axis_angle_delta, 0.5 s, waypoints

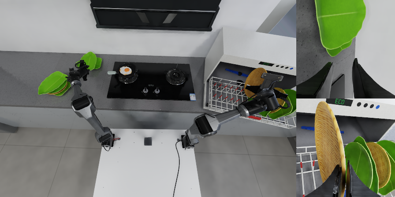R 198 -608 327, 64 -61 -47, -54 -79 29, 5. L 502 491 119, 85 2 -52, 52 -7 85, 26. Camera -177 6 865, 48 0 -88, 1 -100 1

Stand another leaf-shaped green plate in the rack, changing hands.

right position: -1.4 -7.3 -0.9; rotation: -0.71 0.21 -0.67 6.0; gripper: 0.0
left position: 0.5 3.3 -5.3; rotation: -0.85 0.18 0.49 6.6; gripper: 2.6
